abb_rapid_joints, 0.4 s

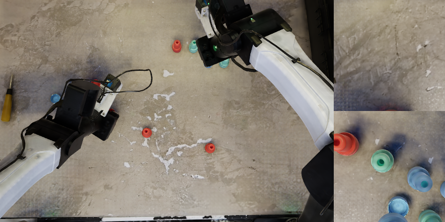R joints 23 121 103 -52 0 0, 449 -109 96, 29 12 -95, 39 -92 0, 16. L joints -23 92 43 -14 4 9, 311 159 19, 38 -25 -89, -54 -84 0, 43. Camera 155 11 752, 21 -1 -98, -2 -100 1
T_ROB_R: MoveAbsJ [23.1,121.1,103.3,-52.3,-0.3,0.4], vmax, fine, tool0;
T_ROB_R: g_MoveTo 16.3;
T_ROB_L: MoveAbsJ [-23.3,92.2,42.6,-13.5,3.9,8.6], vmax, fine, tool0;
T_ROB_L: g_MoveTo 43.2;

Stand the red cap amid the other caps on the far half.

T_ROB_R: MoveAbsJ [22.5,122.2,101.2,-51.5,-0.4,0.4], vmax, fine, tool0;
T_ROB_R: g_MoveTo 1.6;
T_ROB_L: g_MoveTo 44.1;
